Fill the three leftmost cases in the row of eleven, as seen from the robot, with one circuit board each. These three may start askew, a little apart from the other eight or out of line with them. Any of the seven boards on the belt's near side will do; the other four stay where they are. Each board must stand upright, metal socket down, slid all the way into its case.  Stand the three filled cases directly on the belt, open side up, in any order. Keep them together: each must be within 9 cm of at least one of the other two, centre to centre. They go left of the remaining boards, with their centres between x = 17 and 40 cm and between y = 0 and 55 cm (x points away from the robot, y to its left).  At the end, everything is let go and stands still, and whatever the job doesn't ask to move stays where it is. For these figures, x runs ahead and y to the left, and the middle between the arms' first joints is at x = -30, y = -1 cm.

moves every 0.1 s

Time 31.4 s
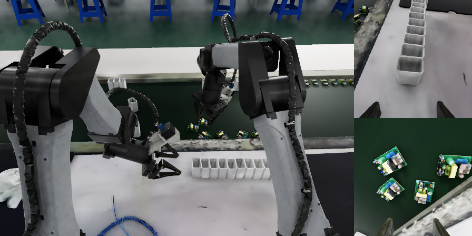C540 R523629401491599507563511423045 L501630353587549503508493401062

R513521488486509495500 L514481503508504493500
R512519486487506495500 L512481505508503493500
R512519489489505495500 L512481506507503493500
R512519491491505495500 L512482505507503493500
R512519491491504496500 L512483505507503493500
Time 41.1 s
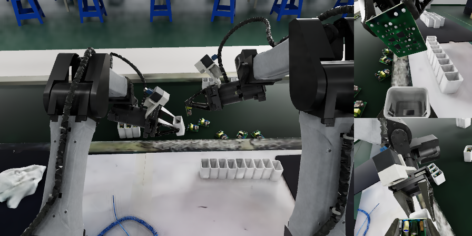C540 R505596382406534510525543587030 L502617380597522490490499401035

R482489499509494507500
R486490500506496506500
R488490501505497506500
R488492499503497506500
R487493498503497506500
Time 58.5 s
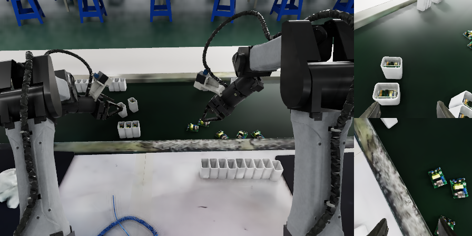C540 R523617391445581518549515586057 L446626417570547554564493423063

R507511498491507488500 L529472472506512500500
R507512499491507488500 L532471472508513500500
R507512499491507488500 L537471473509514500500
R508512498490508488500 L538472473510514501500
R505510496492506491500 L527473483510511501500
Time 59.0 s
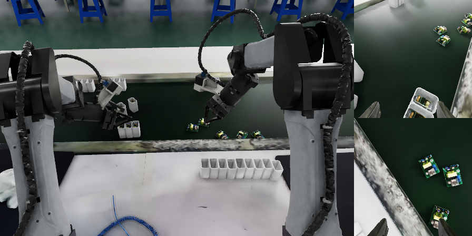C540 R526620393457589515556513582057 L458626404577547543553491416063

R506509495492506491500 L526474483510511500500
R506509495492506490500 L527475482510511500500
R507510498492507489500 L532476474509512500500
R504508497493506491500 L527475482509511500500
R505509496492506491500 L527474483510511499500
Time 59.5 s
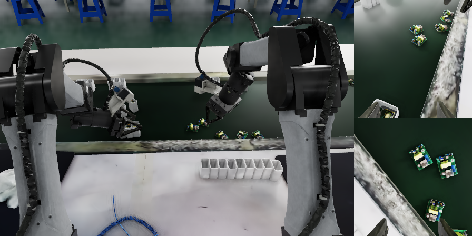C540 R528623394466593512562512577057 L468626394581547535543492410063

R506509496492506490500 L527476481510511499500
R507510497492507489500 L532479473508512499500
R505508495493505491500 L526478483509510499500
R505508494492506490500 L527477483509510498500
R506508495492506489500 L528478481509511498500
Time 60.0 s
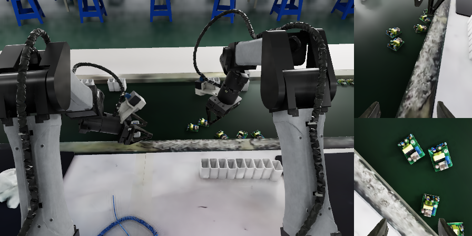C540 R531625396476597509567510573057 L478626384584547526533492406063

R507509497492507488500 L532479474509512498500
R506508494493505491500 L526478484509510498500
R506509493492506491500 L527479483509510498500
R507509494492506490500 L527480482509510498500
R508509497492507489500 L532481475509511497500
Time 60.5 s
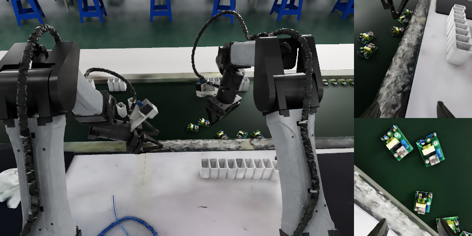C540 R533628398486599505572506569057 L488626373587547516522491403063

R505508494493505490500 L526480483509510497500
R505508492492505491500 L527480485510510497500
R505509493493505491500 L527481484510510497500
R506510496493505490500 L532482476509511497500
R505509493493504492500 L526481484509509497500
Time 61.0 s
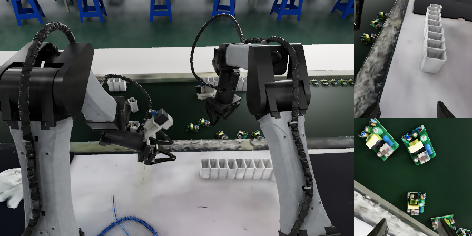C540 R535631400495600501576503565057 L499626362588547505510492401063

R503509492494503493500 L524483488509508496500
R502508491494503494500 L521485492508507496500
R502507494495503494500 L521486490507506496500
R501507495496503494500 L522486491507506496500
R501505493496502495500 L516484496507504496500
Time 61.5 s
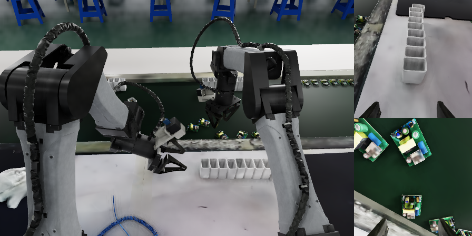C540 R536634401499600498577502563057 L506627355589546498502493400063

R500505492496502495500 L513484501507503496500
R500504494496502496500 L512485503507503496500
R499505495496502496500 L512486502507503497500
R500506494496501496500 L513487500506503497500
R500506492496501496500 L512489499505503497500
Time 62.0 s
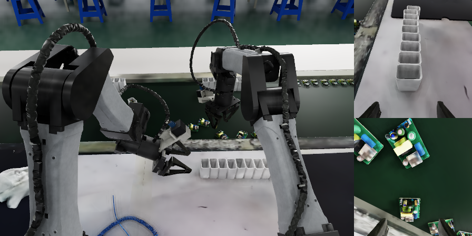C540 R537636401500600498578501563057 L509628354589546497499494400063

R499504492496501497500 L509488502505502497500
R499505493497501497500 L508490504506501497500
R499507494497501497500 L508492504505501497500
R499506494497501497500 L507492504505501497500
R499506494497501497500 L506491505505501498500
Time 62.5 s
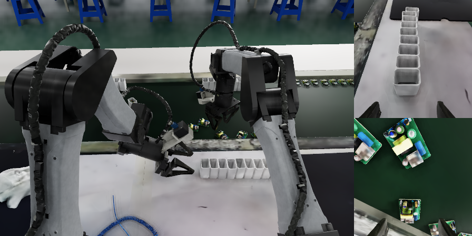C540 R537637401501600497578502562057 L511628354589545497499496400063

R498504494497501497500 L505492504504501498500
R498501495498501497500 L504492503504501498500
R498501495498501497500 L504493503504501498500
R499501494498501498500 L504493503504501498500
R500501495 L503493502503501498500
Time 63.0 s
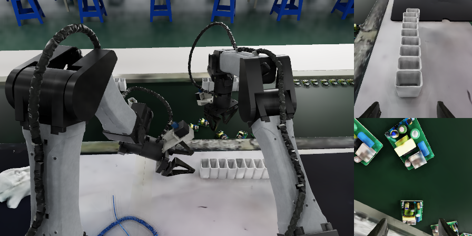C540 R536637401503600496578501562057 L511628354589545498499497400063

R501501496 L502493502
R502501497 L502494501
R501501497 L501494501
R501501498 L501494501
R501501498 L501495501
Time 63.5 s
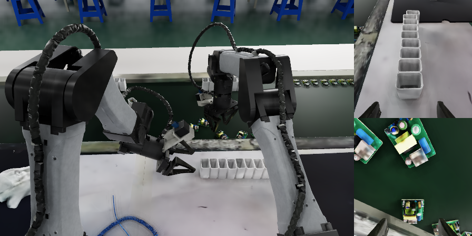C540 R536638400503600495579501562057 L512627354590544498498499400063

L501496501
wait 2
R500498501
R500498501
R500498502
R500498502
R500498502
R500498502
R500498502
R500498502
R500498502
R500498502
R500503502 L503506501
R500507502 L507512500
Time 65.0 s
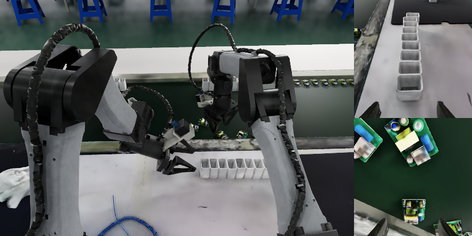C540 R536638399503600494579501562057 L512626354590543498498499400063

R500511502 L511517500
R500514500 L511522499
R500516498 L509527498
R500516498 L506527498498499502500
R500514499 L504525498498499503500
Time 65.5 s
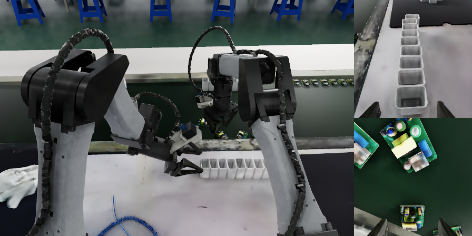C540 R536640400503600496579500562057 L517628355591541497496501400063

R500514498 L502522498498499503500
R501515497498500500492 L502520499498498503494
R501516496497500500492 L503520500498498503494
R501517496497500499495 L504520499498498503500
R500517495 L504520499498498504500
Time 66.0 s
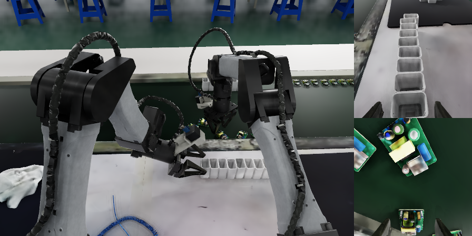C540 R536642400503600496579500562050 L520630354591541496495501400057

R500515496 L501519500499498504500
R501512497 L499517500499498504500
R501512497 L497517501499498503500
R501512496 L496517500498498503500
R501512496 L496517500498498504500
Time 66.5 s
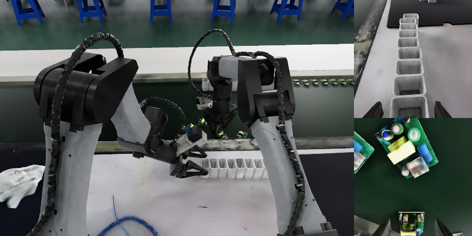C540 R536642401503600496579500562050 L521631354591541496495501400057

R500511496 L496517500498498504500
R501508496 L497514500499498503500
R500504498 L498509501
L499504501
hold
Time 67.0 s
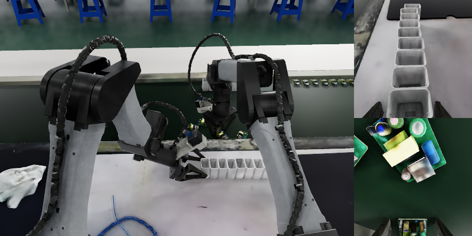C540 R536645400504600494579501562050 L520635355590544497497500400057

hold
L499501498
L499501498
L499501498
L500501498
L500501498
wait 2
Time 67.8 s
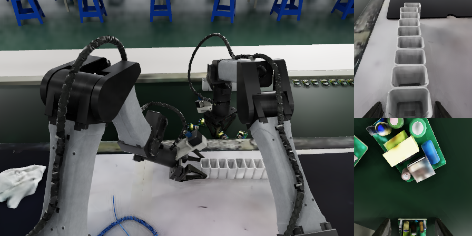C540 R536645400504600494579501562050 L520635354590544497497500400057

hold
hold
R500500500500500501474 L500500500499500500472
R500501500500500501474 L500500499499500500472
R500501500500500500487 L500500499499500500485
R500501500500500500495 L500499500500500500494
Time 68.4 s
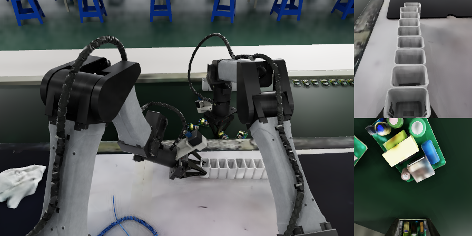C540 R537645400504600494579501562029 L520635354590544497497500400035

R500501500500500500495 L500499500500500500494
R500501500501500500495 L500499500500500500494
R500495502502500500505 L499496500500500500505
R500490503503500501500 L497492500
R499477506505500501500 L494484500
R498465510508500502500 L492475500
R496450511511499505500 L488468505501501498500
R493435513514499508500 L486463511503501497500
R488428509516497514500 L486466518503502494500
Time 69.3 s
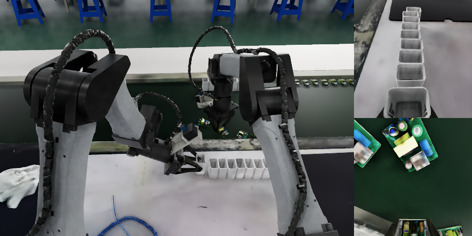C540 R536637400501600499579500562029 L516630355589545497499496400035

R484429506516495518500 L487469521503503493500
R480436498513493523500 L487473522503504491500
R480442496512492526500 L487478521502505491500
R479445493511491527500 L487483519500505491500
R477443491512490528500 L487487516498505491500
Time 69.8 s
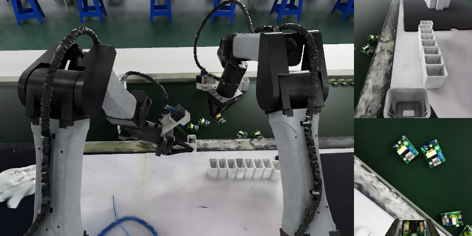C540 R530620397477597507574513566029 L510623367592538497497500400035

R474440492513490529500 L486486515498505490500
R473437491514489530500 L486485516499505490500
R473438491514489530500 L486484517499504490500
R474441489513489530500 L486483516498504490500
R474447488513489530500 L488484512498504490500
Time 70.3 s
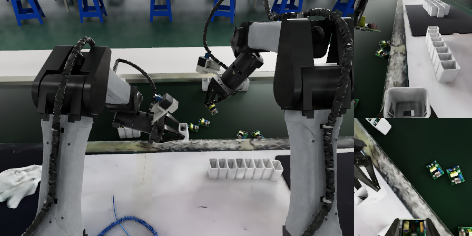C540 R523605392447584511561529574030 L505620377595531494493501400035

R474452486513489530500 L489484510497503490500
R475457486513490531500 L491486504497502492500
R475459486514490531500 L494487501497502493500
R476460487515490531500 L496488498497501495500
R476460488516490531500 L498490498498501495500
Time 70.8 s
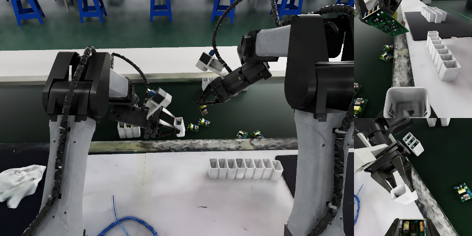C540 R515599386423563509543542580030 L502618380596525490490501401035

R476459489517490531500 L499491497498500496500
R477459489517491531500 L499492500499499496500
R476464491517492527500 L499492501499499497500
R473468492516493524500 L499493501499499497500
R474474497514495519500 L499494501
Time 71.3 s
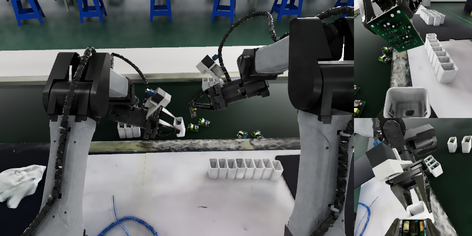C540 R508598382408539508527545585030 L502617379597523490490500401035

R474478499512495514500 L499495501
R478479501511496511500 L499496501
R484479501509497509500 L500498501
R489483500507498507500
R491485500506499506500
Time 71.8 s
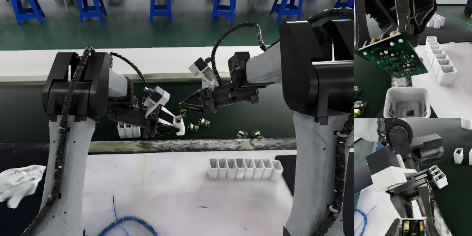C540 R502598382406532508522542588030 L502616379597522490490499400035

R491487498505498505500
R490489497505498505500
R491488498505498505500
R493490497504498504500
R494491498504498504500
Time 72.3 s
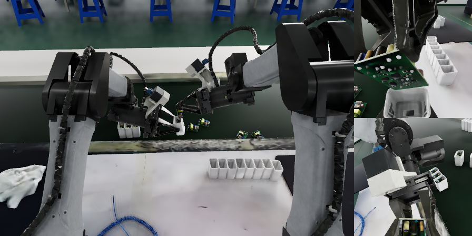C540 R500599382405531509522541589030 L502616379597522490490500400035

R495491498504498504500
R496491497503498504500
R496492496503498504500
R496492496503498503500
R497492495502498503500
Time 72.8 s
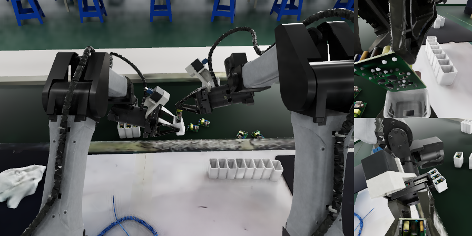C540 R499599383405531509522540589030 L502616379597522490490500400035

R497491496503498503500
R497491496502498503500
R498491497502498503500
R498491498502499502500
R499492499
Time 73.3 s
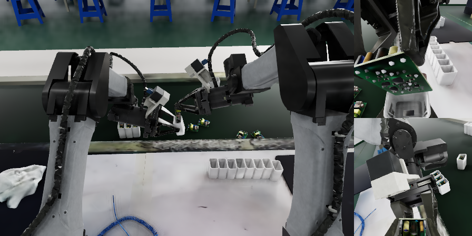C540 R499599382404528508519540590030 L502616379597522490490500400035

R500493499
R500493500
R500495500
hold
hold
